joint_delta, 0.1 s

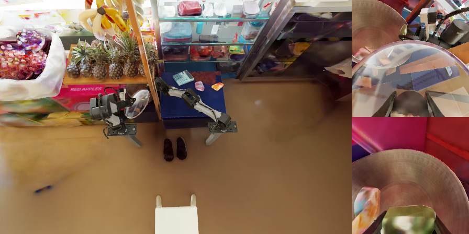R joints 50 189 152 12 -11 -3, 442 210 157, 42 80 -42, 88 -48 -3, 53. L joints 12 84 5 28 43 -6, 243 304 283, 59 -57 -57, -18 -78 59, 40. Camera -338 -14 1498, 33 -1 -94, -3 -100 0

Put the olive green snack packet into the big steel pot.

R498516511521512492495 L500500500500500500460
